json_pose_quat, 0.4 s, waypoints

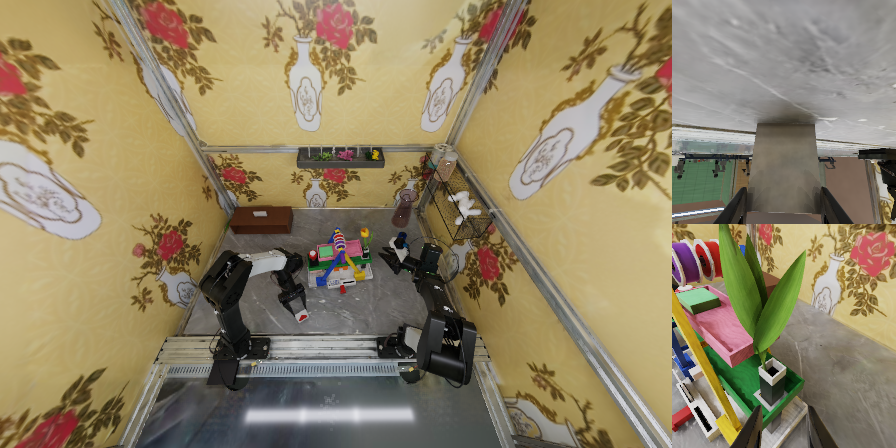R 307 -245 196, 62 74 -24, 77 -63 5, 30. L 125 100 61, -63 -37 -69, 51 -86 0, 47. Camera -134 -53 893, 65 0 -76, 0 -100 -1
{"right": {"position": [0.307, -0.245, 0.196], "rotation": [0.245, -0.704, -0.352, -0.566], "gripper": 0.030}, "left": {"position": [0.125, 0.100, 0.061], "rotation": [0.102, 0.886, 0.243, -0.382], "gripper": 0.047}}

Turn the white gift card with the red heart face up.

{"right": {"position": [0.307, -0.245, 0.195]}, "left": {"position": [0.125, 0.101, 0.061], "rotation": [0.101, 0.886, 0.243, -0.381], "gripper": 0.009}}
